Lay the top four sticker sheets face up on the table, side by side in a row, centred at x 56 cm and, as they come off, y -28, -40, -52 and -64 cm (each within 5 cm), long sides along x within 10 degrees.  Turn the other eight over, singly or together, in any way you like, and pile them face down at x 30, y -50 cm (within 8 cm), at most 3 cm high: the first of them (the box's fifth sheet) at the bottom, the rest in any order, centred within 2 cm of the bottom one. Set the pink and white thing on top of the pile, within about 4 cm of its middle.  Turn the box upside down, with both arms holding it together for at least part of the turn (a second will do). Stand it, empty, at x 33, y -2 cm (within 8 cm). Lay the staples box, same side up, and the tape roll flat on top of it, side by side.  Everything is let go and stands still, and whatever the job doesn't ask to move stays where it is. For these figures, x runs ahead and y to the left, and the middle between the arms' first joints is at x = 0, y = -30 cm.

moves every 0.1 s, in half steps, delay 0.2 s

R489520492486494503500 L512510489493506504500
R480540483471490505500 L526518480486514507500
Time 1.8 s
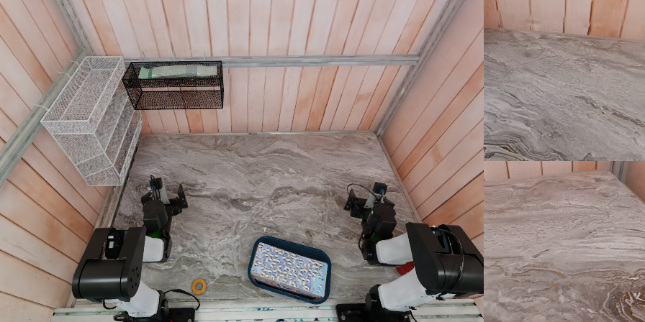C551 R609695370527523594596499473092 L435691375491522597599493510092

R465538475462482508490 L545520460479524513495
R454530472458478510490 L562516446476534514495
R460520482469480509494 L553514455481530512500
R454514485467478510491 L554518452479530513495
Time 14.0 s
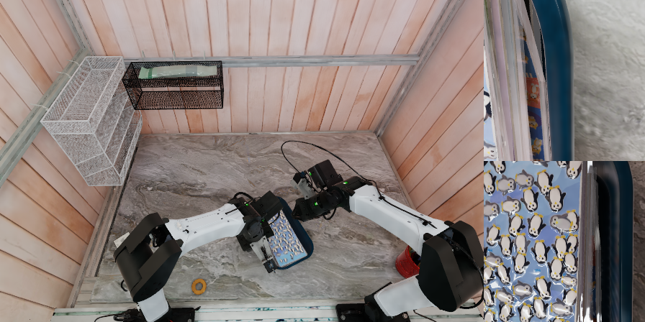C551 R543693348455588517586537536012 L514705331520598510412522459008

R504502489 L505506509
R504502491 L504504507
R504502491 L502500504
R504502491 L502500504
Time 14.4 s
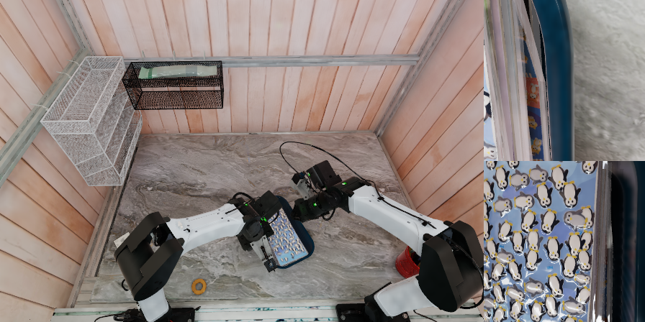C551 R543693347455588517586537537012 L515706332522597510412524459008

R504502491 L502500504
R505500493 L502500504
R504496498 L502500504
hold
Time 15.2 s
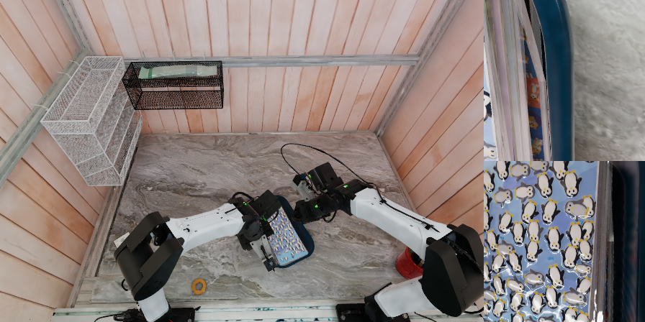C551 R543693346455587518586536537012 L515706332522597510412525459008

R500500500 L502500499500500500514
R499500503 L501502497498500501513
R495504503 L496498496499500503514
R490508503503502501500 L488492490496500504500
R481516498 L481476485495502507500
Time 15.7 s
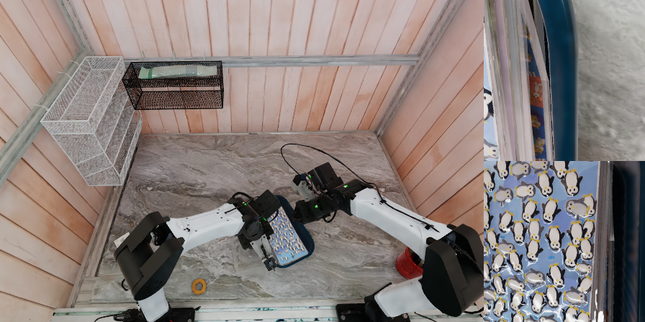C551 R543693346455588518586536537012 L515706333523597511412526459020

R474524493 L472462480494502510500
R474526493 L471452488491502518513
R478530496 L474442497489502523513
R486530498500500500500 L479448506487500531521
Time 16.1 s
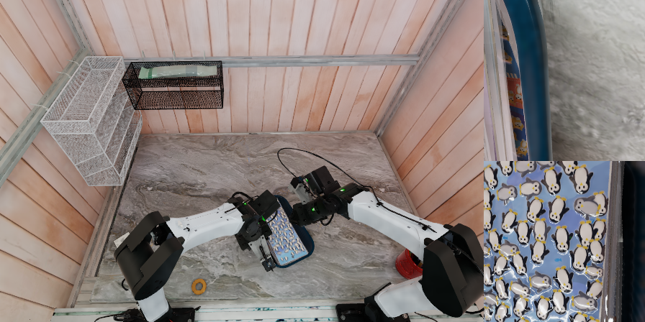C551 R541696345455587519586536537012 L513706332520598508412521458026

R492530497 L475472508483500542515
R494526501 L478498505481500543522
R496526500 L482506500484502539515
R496524500 L487506497493502526514
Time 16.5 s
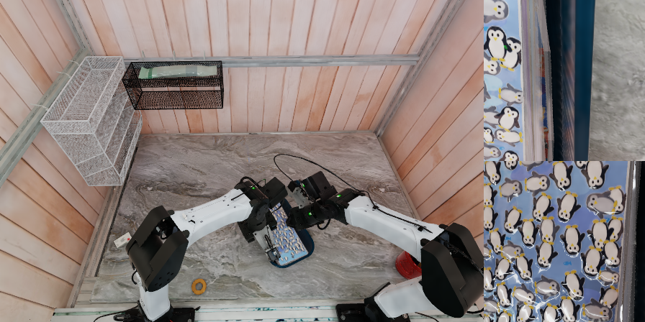C551 R539698344454587520585536537012 L515699335511599504410511457053

R496524502 L492506497498502514507
R496520500 L492500493502502508500
R496522500 L492502493501502506500
R496522500 L492510493501502506500
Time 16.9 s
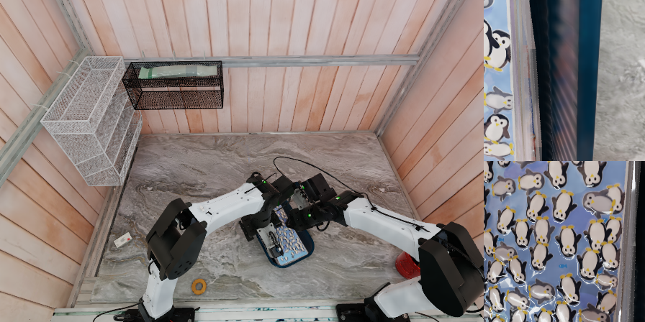C551 R539700344454587520585536538012 L514702337501600499410501457070

R497526499 L491514491499502507500
R497526499495500498500 L492514493501502506500
R497522499 L495510494501502506500
R497522499 L492512493500502509500
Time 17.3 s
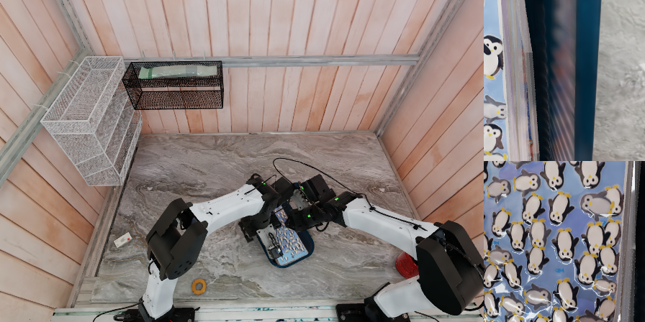C551 R539701344454586520585536538012 L514704337501600499410501457070

R498522496 L491512491500502509500
R500522496494500496500 L488512490498502510500
R500520496494500496500 L487512488498502510500
R498518496494500496500 L487510488498504510500
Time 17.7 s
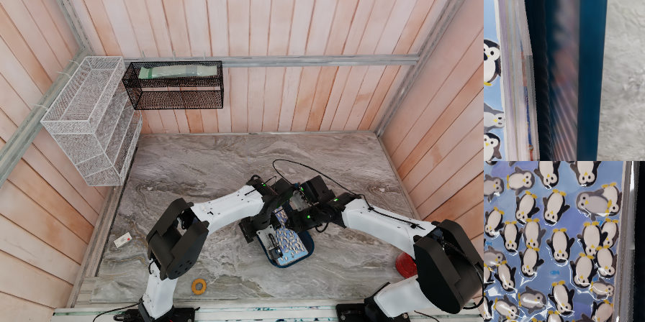C551 R539703344454587520585536538012 L514705337501600500410501457070

R499518498494500496500 L487510488498502510500
R498516496494498496500 L488510490498502510500
R498516496494498496500 L487510488498502510500
R498516496494500496500 L487510488498502510500
R502516495494500496500 L488510490498502510500
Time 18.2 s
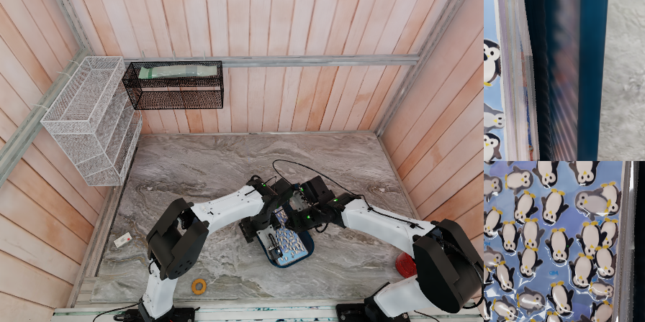C551 R539703344454586520585536537012 L514705337502600500410501457070

R504514494494500496500 L487510491498502510500
R503514492494500496500 L487510491498502510500
R507500487493500495500 L486492489496502511500
R511486486491500491500 L482474487495502512500
R510478488495500489506 L486474489496500509500
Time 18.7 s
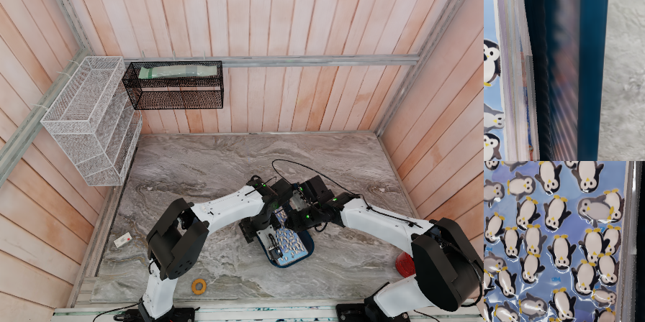C551 R538703344454586520585537537012 L514705337501600500410501457070

R508474494499500489506 L492478493498500505500
R505472506504498494516 L501480497500500500474
R506470512506498499513 L503482501502502499474
R510476520508498503508 L505486502502502499468
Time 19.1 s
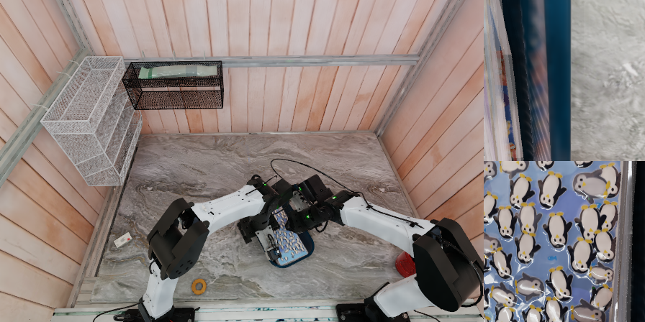C551 R540703342458589517587534536020 L512705336497600498410497457064

R514484522508498503500 L505490502502502499481
R511484521509498504500 L505490502501502497490
R504490516506498504500 L507492501
R496496511506498504500 L507494501
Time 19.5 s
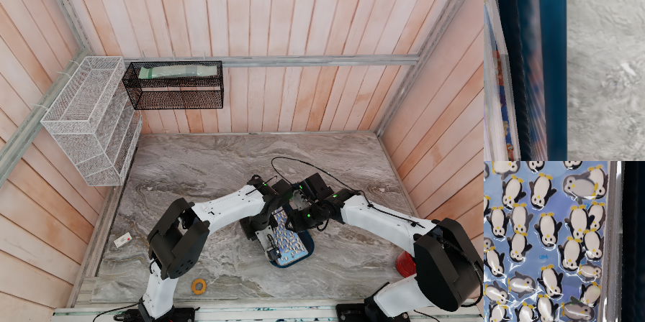C551 R541702343459590517587532536030 L512705336496600498410496457027

R494498510506498504500 L507496501
R496504504504498504500 L506496499
R498510501 L506496499
R500508500 L506494499
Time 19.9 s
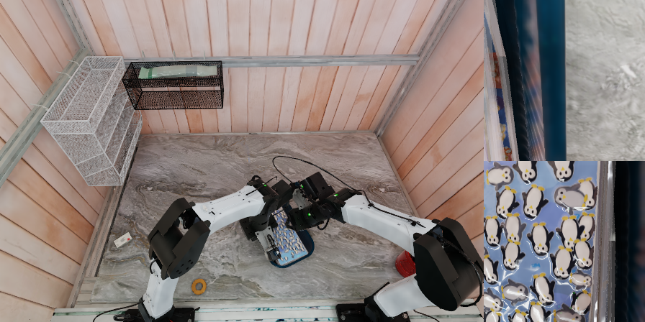C551 R541702344459589519587532537030 L512706336496600498410496457027

L507490501
R496496504 L507488501
R497496504 L507488501
R499496503 L507486501
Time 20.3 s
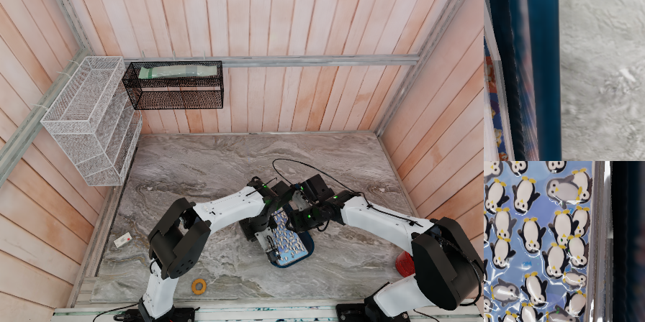C551 R541704344459589519587532537030 L512707336496600498410496457027

L507486501
R498496501 L505488502
R497496499 L505488502
R497496499 L505488502
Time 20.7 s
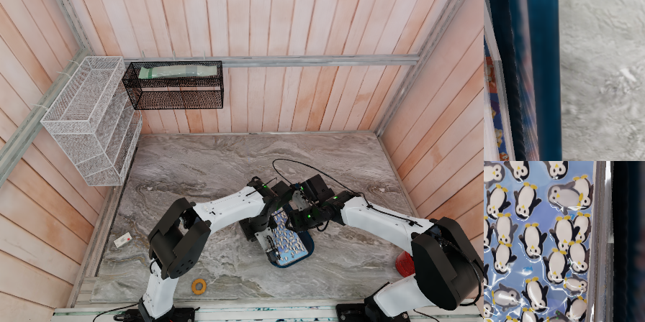C551 R541704344458589520587533537030 L512707336496600498410496457027

L505488502
L505488502
L504490500
L502492499
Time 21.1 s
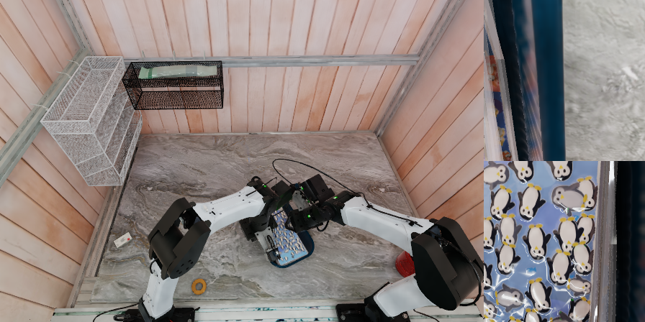C551 R541704344458589519587533537030 L512707336497600499409496458027

L501494497
L501494497
L501496497
hold
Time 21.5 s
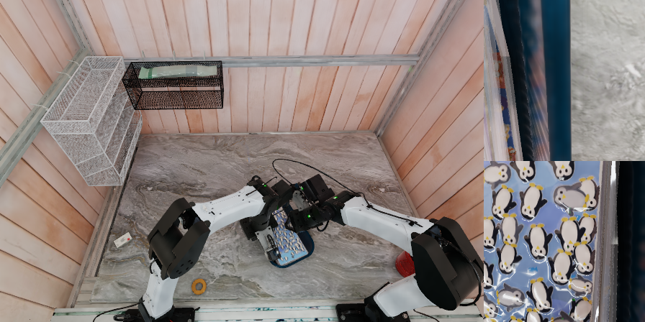C551 R541704344458589519586533538030 L512706336497600499409497458027

hold
hold
hold
R500498500499500498511 L500500500501498502538
R500498500499500498511 L500500500501498502538
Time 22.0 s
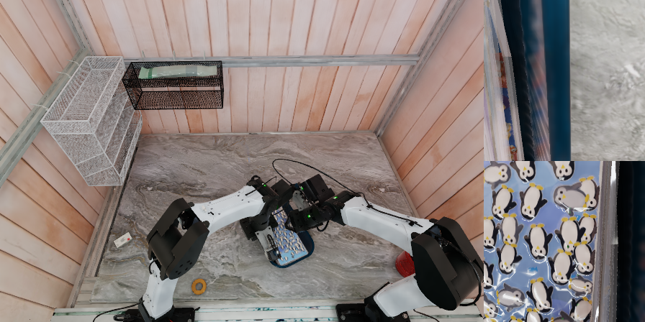C551 R541704344458589519586533538030 L512705336498600499409497458027

R499498498499500498506 L500500500501498502520
hold
L499504503
R497498504 L499504503
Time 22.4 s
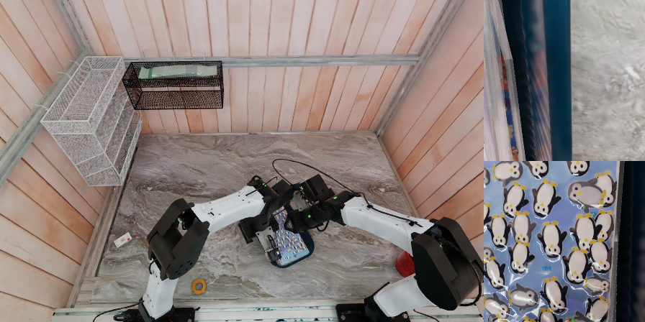C551 R541704344458589519587533537041 L513705335498600499409497458064

R497498504 L499504503
R497496504 L499504503
R497498504 L498504501
L496504502
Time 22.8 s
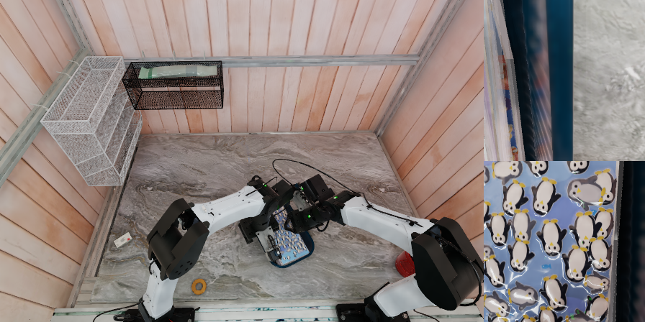C551 R541704344458589519587533537041 L513705335498600499410497457064

L498504501
L498504501
L498504501
L498504501
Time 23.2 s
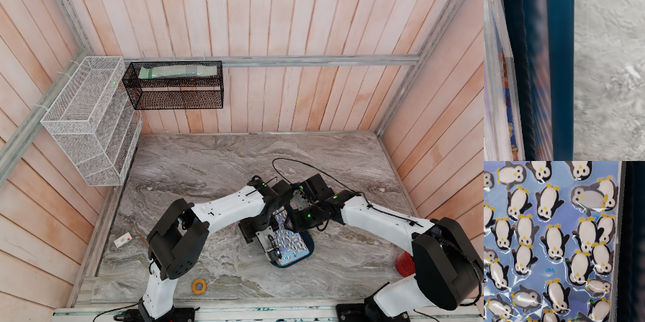C551 R541703344458589519587533538041 L513705336498600499410497457064

L500504500
L500504500
L500504500
L500504500
L500504500
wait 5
L499504498
hold
hold
hold
hold
R495504498 L497502499
R489506496 L497500499
R489504496
R495502498
R496500500 L499500498498500501509
R496500500 L499500498498500501509
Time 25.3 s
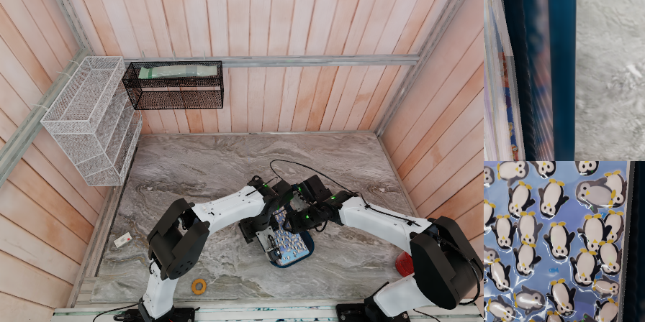C551 R540704344459589519587532537041 L513705336497600499410497457064

R496500497 L501500502499500498505
R496500496 L506500504
R493490495498498505500 L506500504
R492482493496496509500 L506502504
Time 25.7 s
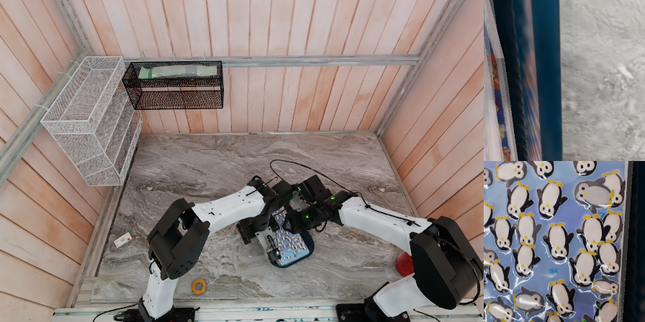C551 R540704344459589519587532537041 L512705335496600499410496457072

R496470496491498522492 L506502504
R496458497485498537492 L505504502
R490450494479496551489 L504504500
R483444488478492558494 L502504499
R476440483480488562488
R469438480481486564490 L501504497
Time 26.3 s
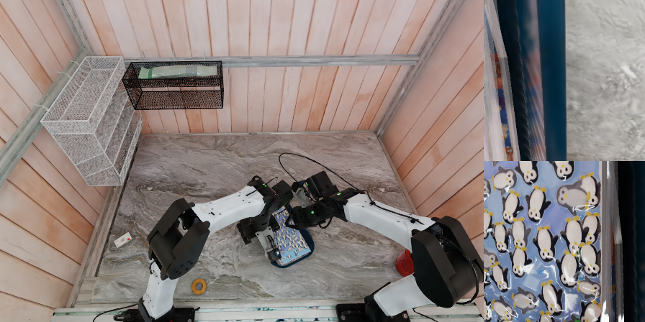C551 R541702345449585515584545531030 L512705336496600499410496457072

R475446481481488561486 L500502496
R484456486482492558491 L496502493
R494476483481494543486 L495502494
R499494476481494530490 L495502494
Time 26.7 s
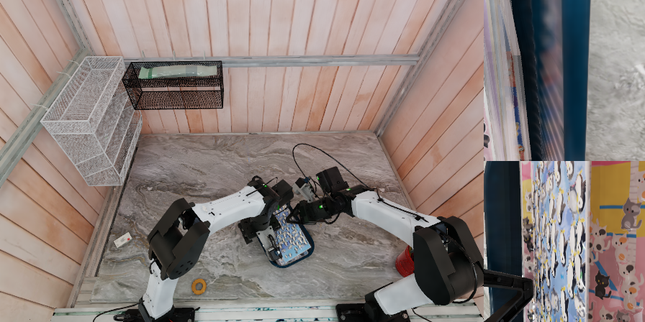C551 R538695345428569506568569527013 L513706336498600500410499457072

R512488476484494517500 L495502494
R522480478488494511500 L495502494
R526474480488494508500 L495502494
R521470492495494507499 L495502494
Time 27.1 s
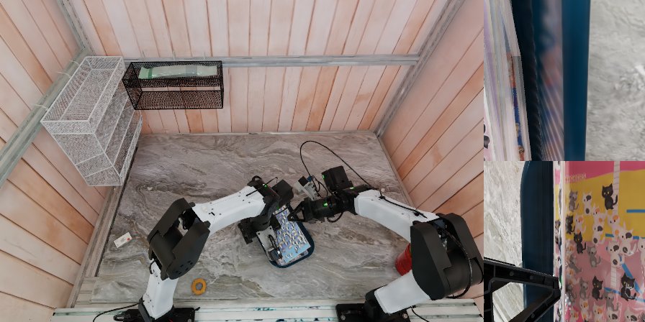C551 R539693344420560503559577523002 L513706336499600500410499457072

R516470496497496508499 L495502494
R513476498497496508499 L494502496
R512478496497498508499 L494500496
R509478500499498507499 L496500496
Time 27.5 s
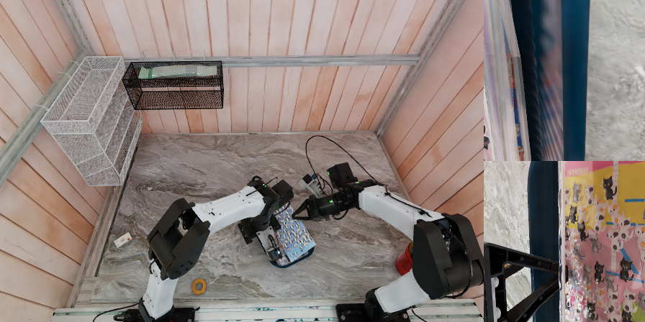C551 R542690345420560501558578522002 L513706336499600500410499457072

R510478502499498507499 L495500494
R508478503499498507499 L496502496
R507482501499498507499 L494500496
R504490496497498508499 L496500496
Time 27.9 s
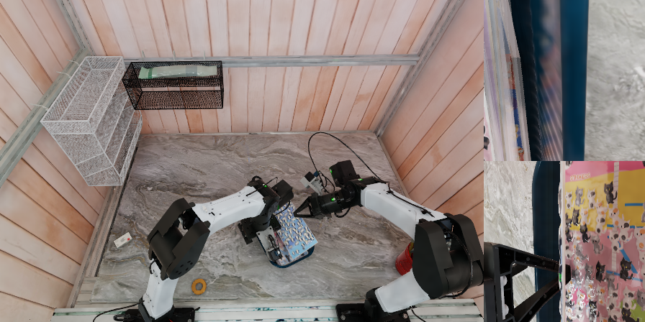C551 R543688346420559502558578522002 L513706336499600500410499457072

R505492493496498506499 L496500496
R504494494496498506499 L496500496
R504492494496498506499 L495500498
R504492494497498508499 L496500497
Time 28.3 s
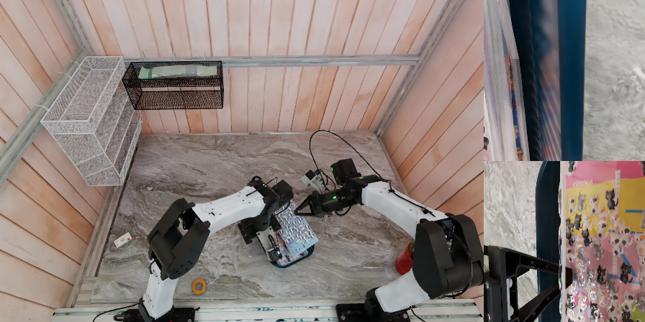C551 R543687347419559502558578523002 L513706336499600499410498457072

R502492495498498505499 L496500497
R500494496
R498496496 L496500500
hold
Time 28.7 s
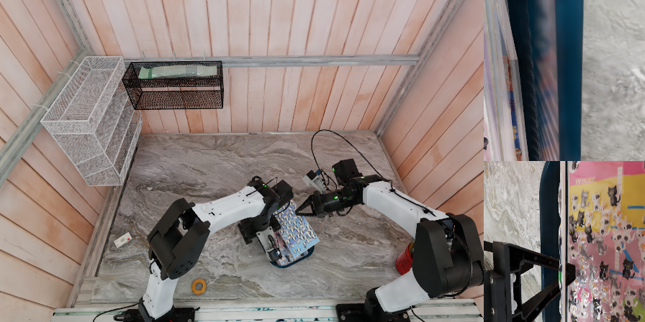C551 R544686346418557501556580522002 L513706336498600499410498457072

hold
hold
hold
R494500523500508500499 L499500498
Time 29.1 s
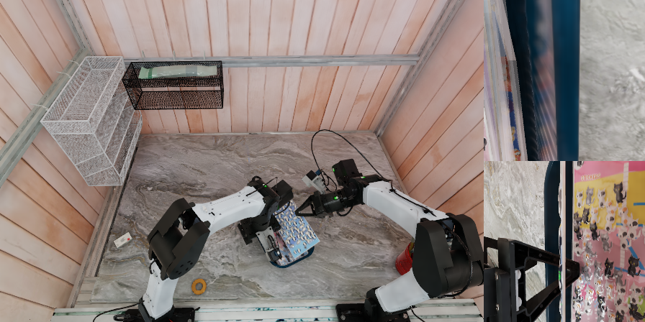C551 R543686346418557501555580523002 L513706336498600499409498458072

R487500545500514500499 L497498499
R475498571500518500499 L497496499
R469498590502522499499 L497496499
R467500586502522499499 L497494499
R466504587503522496499 L497494499
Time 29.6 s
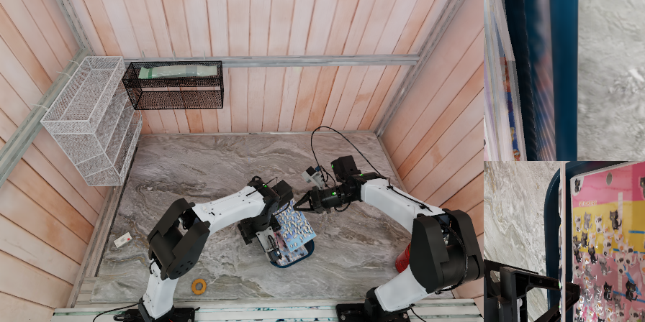C551 R542685352417556504555581519002 L513706336498600499409498458072

R465506590502524495499 L496492497
R463504595502524495499 L496492497499500503500
R462504598502526495499 L497486499
R463506599502526495499 L498482501
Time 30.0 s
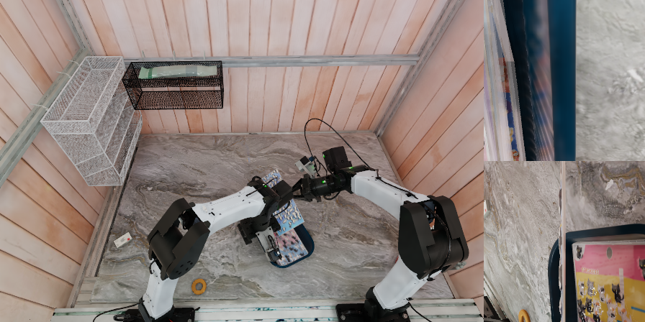C551 R536685364417555510556582514002 L513706335498600499409497458072

R464506597502526495499 L502480504
R464508597502526495499 L510480511505500497500
R464506597502526495499 L519482520510500493500
R463506595502526495499 L527482527512500487500
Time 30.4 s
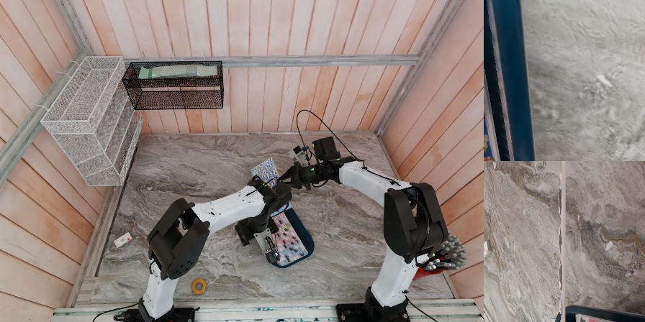C551 R531686377419556517558581508002 L510705333493600494410491458072

R461506596504524496499 L531484529513498487472
R461508596504524496499 L533484530515498486472
R464510592504524496499 L532486528515498486485
R464524588507522496499 L531488529515498486481
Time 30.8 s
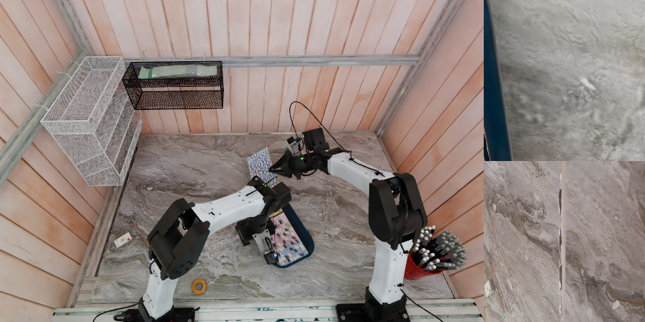C551 R525687390421557523559581502002 L509705332491599493410489458053

R465536585508518498499 L529492530513498487481
R469538572508516498499 L527492527512498489490
R473552563508512498499 L522498522511498490500
R476562555508510498499 L522502520511498490500
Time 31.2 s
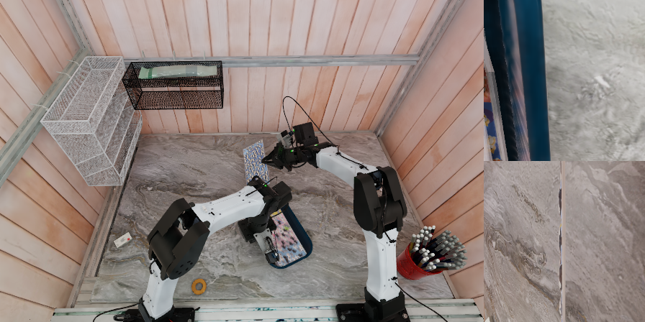C551 R520690402423557529559581499002 L510705333494600495410492458027

R480544544511508499499 L520502521511498490500
R480554539511508499499 L519502520510498493500
R479560538511506499499 L519500520510498493500
R491562536511506499514 L517500520510498493500
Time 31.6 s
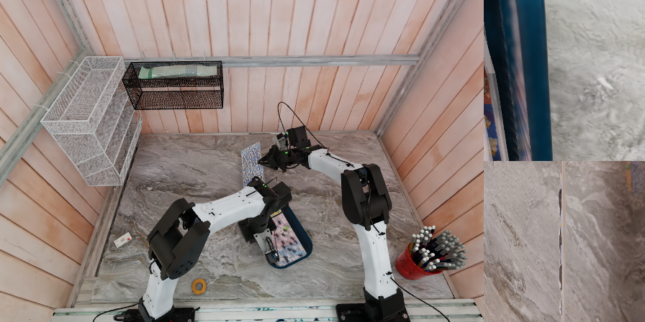C551 R517700408423557529559580498002 L510706333494600495409492458027

R506564526508506498505 L517500520510498493500
R513556518508506498500 L517500520510498493500
R517552516508506498500 L516500519510498493500
R514558511505506497506 L516498519510498493500
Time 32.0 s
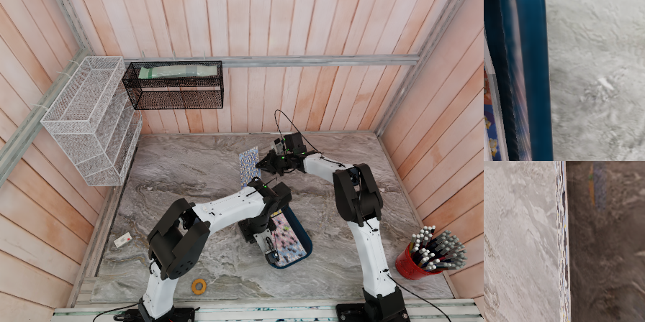C551 R516709410423557530559581498007 L510706333494600495409493458027

R516566505502506495506 L515498517508498494500
R513558500499506494514 L512496514507498496500
R511538499499504494511 L505496511505498497500
R522514500502504495514 L504496507
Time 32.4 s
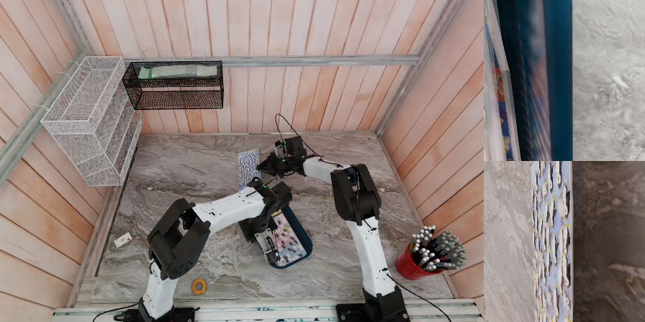C551 R517714411423556530559581499010 L512706334496600497409495458027

R535504498501502493509 L503496505
R543482483501500488509 L501496502
R545454466499498485500
R537440459501496484500
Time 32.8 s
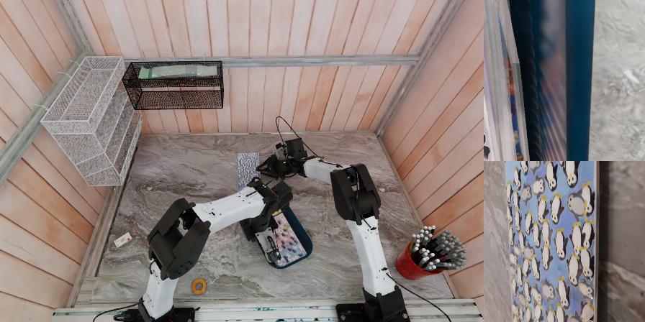C551 R519716410424558529560580498027 L512706335497600499410497457027

R529422456505494484500
R527416455511494481500
R529420447510494479500
R525442461509498482500
